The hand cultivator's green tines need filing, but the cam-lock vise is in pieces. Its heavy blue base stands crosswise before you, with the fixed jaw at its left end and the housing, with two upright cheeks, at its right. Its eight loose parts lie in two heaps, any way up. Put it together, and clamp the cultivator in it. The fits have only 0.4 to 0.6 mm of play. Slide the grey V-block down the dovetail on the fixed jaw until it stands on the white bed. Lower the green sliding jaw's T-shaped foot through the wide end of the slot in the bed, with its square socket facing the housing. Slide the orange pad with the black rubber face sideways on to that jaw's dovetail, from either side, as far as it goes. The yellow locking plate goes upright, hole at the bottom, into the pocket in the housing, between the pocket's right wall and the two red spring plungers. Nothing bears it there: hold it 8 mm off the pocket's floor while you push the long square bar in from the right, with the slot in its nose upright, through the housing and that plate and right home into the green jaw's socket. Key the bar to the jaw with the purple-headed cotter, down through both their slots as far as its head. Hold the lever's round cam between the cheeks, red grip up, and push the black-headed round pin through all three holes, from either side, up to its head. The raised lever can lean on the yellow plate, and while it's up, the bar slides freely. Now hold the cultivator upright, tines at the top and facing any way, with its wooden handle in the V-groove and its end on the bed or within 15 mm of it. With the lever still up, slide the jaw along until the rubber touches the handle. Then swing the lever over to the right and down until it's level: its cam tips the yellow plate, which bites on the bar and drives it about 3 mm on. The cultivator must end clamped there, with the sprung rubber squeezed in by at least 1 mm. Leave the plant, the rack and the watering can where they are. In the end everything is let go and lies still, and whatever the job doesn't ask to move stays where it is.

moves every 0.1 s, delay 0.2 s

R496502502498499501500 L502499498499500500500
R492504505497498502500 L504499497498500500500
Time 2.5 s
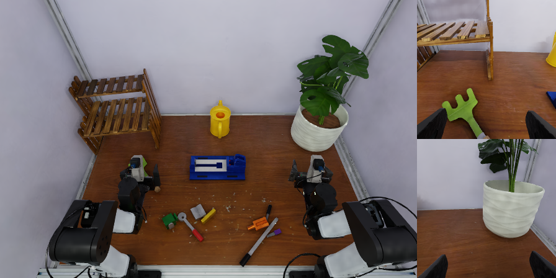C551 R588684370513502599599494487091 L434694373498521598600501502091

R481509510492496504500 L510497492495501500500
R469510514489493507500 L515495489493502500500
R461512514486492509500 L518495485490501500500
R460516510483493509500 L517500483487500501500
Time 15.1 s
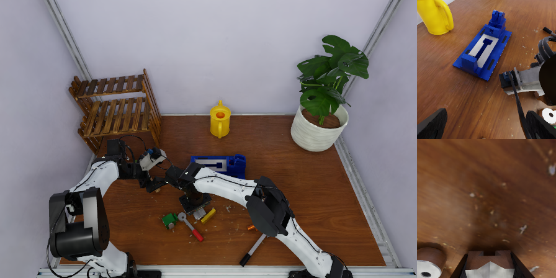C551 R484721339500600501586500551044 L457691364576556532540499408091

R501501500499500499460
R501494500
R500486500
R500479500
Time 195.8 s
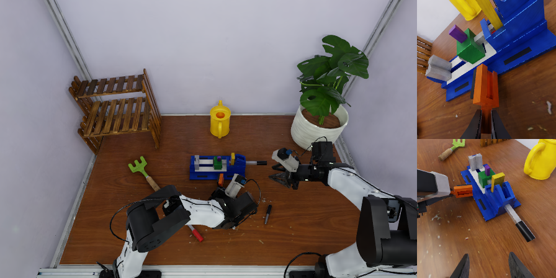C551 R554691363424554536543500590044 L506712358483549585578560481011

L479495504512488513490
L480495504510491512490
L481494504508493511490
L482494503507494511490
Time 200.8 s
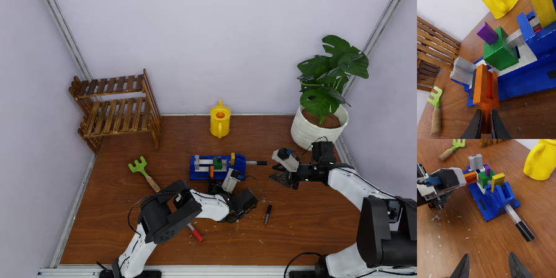C551 R554691363424554536543500590044 L499711366466534587570571500011

L502500504
L502500504
L502500505
L502500506
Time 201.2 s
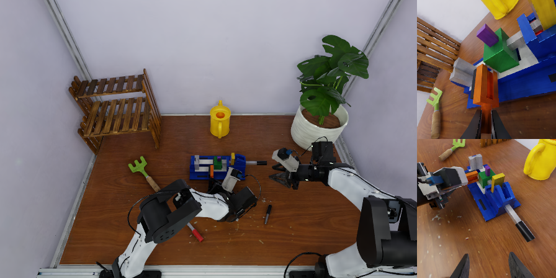C551 R554691363424554536543500590044 L500711366466534588570571499011

L501500507
L501500506
L501500506
L500500505
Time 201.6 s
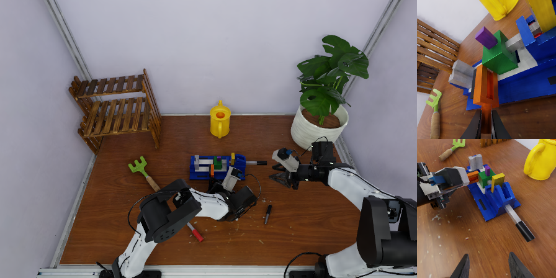C551 R554691363424554536543500590044 L500711367466534588570571499011

L500500504
L500500504
L500500503
L500500503
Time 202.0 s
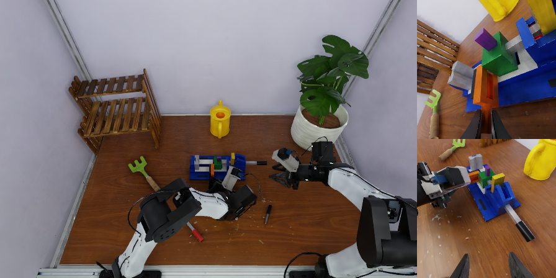C551 R554691363424554536543500590044 L500711368467534588570571499011

hold
hold
hold
hold
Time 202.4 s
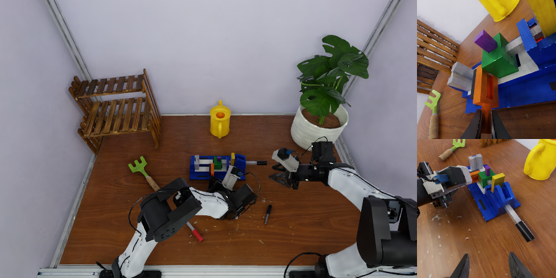C551 R554691363424554536543500590044 L500711368466534588571571499011

hold
L501500500500500500508
L501500501
L502500502
L503500503500501499500
L503500504
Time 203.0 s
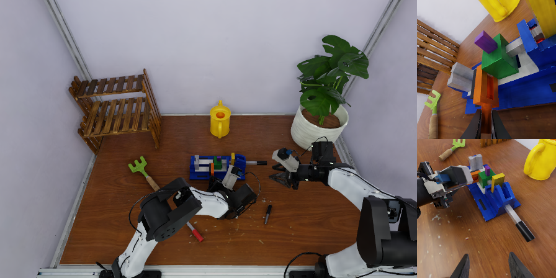C551 R554691363424554536543500590044 L500711369466534588571571500012

L503500505
L503500506
L503500506
L503500505
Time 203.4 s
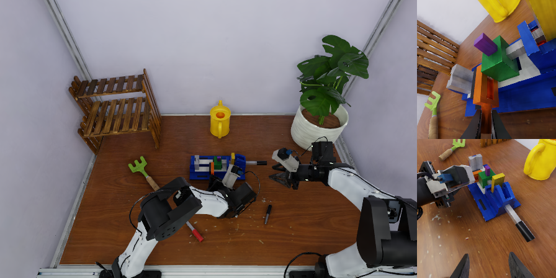C551 R554691363424554536543500590044 L500711370466534588570571499012

L503500505
L503500504
L503501504
L503500503
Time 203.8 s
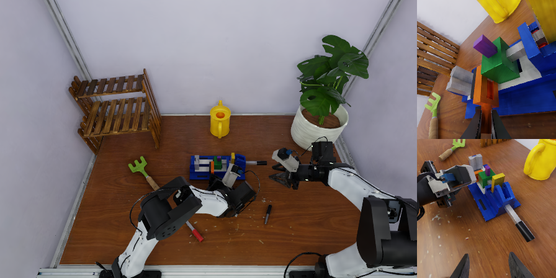C551 R554691363424554536543500590044 L500711371466534588570572499012

L503501503
L503500502
L503500500
L503500499
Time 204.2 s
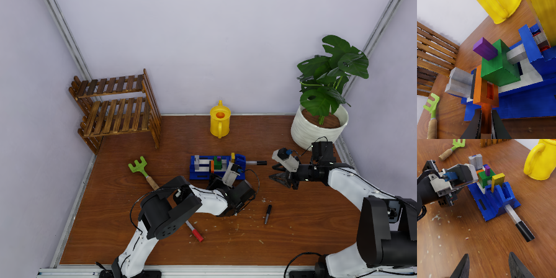C551 R554691363424554536543500590044 L500711372466534588571571499012

L503500499
L502500499
L502500499
L502500499
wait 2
L501500500
L501500501
L502500503
L503500504
L503500506
L503500507
L503500507
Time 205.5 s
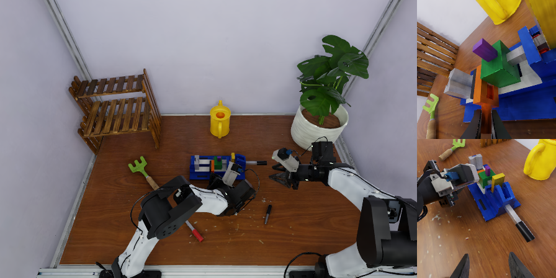C551 R554691363424554536543500590044 L501711373466534588571571499012

L503499507
L503499506
L502500505
L502500504
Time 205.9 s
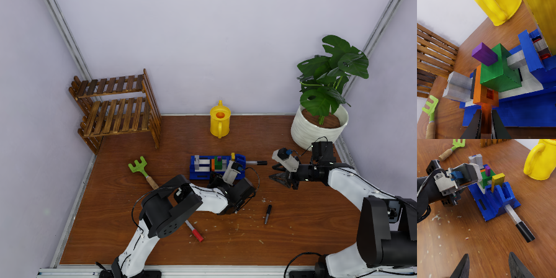C551 R554691363424554536543500590044 L501711374466534588571571499012

L502500502
L502500502
L502500502
L502500501
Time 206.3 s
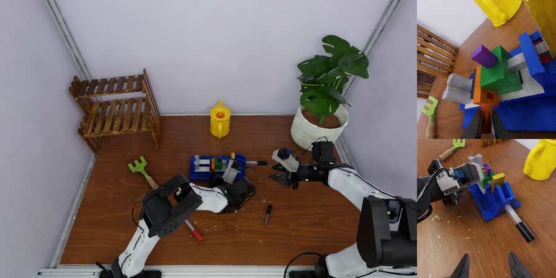C551 R554691363424554536543500590044 L501711375467534588571571499012

L502500501
L502500501
L502500501
L502500501
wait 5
L500500501
L499499502
L499499503
L500499504500499500500
L500498505
L500498506
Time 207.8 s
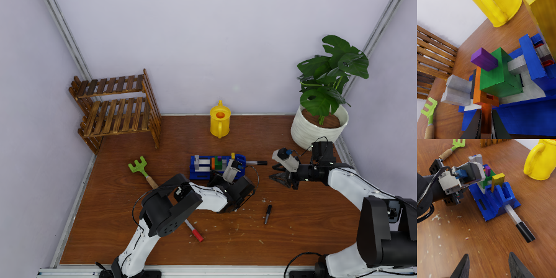C551 R554691363424554536543500590044 L501711376467535588571570499012

L498498503
L499498503
L499498503
L499498503
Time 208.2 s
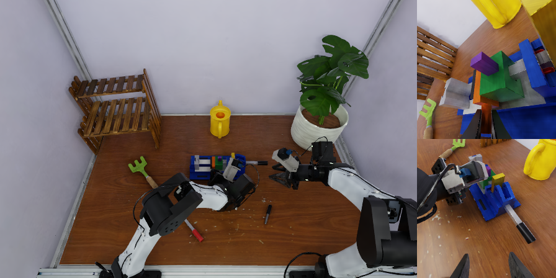C551 R554691363424554536543500590044 L501711377467535588571570499012

L499498503
L499498503
L499498502
L499498502
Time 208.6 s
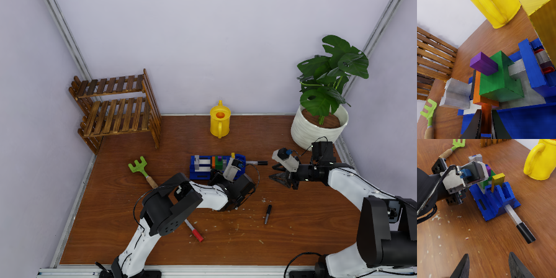C551 R554691363424554536543500590044 L501711377467535588571571499012

L499498502
L499499502
L499498502
L499498502
L499498502
L499498502
L499498502
L499499502502499499514
L499499502502499499514
L497499500501499500508
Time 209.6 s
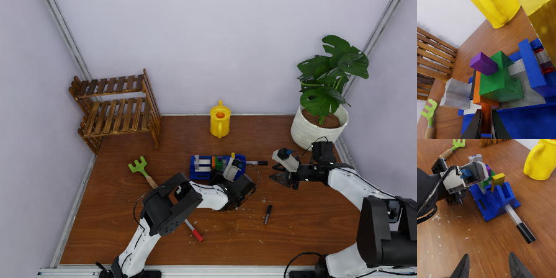C551 R554691363424554536543500590044 L502710378467535588571570499016

L495499498
L495499498
L495499498
L495499498
L495499498
L498497495
L501494491
L507488485
L512483479
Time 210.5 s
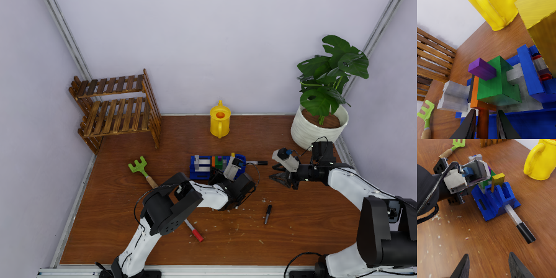C551 R554691363424554536543500590044 L502710378467535588572569499025

L516479479
L515479480
L507483486
L501486491
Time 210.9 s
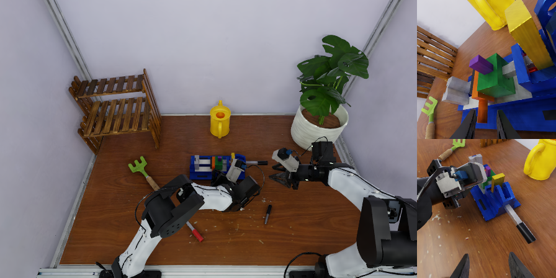C551 R554691363424554536543500590044 L506708373467535588572570499025

L500486494
L502486496
L503485496
L504485497
